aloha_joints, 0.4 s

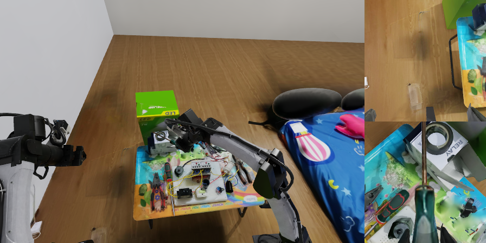R joints 42 128 124 -53 -4 -6, 409 20 168, 35 43 -83, 77 -64 -1, 29. L joints 11 77 99 -84 7 12, 277 409 315, 48 -1 -88, -3 -100 0, 92. Camera -106 27 887, 67 -3 -74, -6 -100 -2
[0.200, 1.351, 1.733, -1.471, 0.119, 0.212, 1.00, 0.741, 2.242, 2.161, -0.916, -0.073, -0.110, 0.31]

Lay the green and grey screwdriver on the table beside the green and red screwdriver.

[0.200, 1.351, 1.733, -1.471, 0.119, 0.212, 1.00, 0.692, 2.613, 2.446, -0.912, -0.392, -0.631, 0.00]
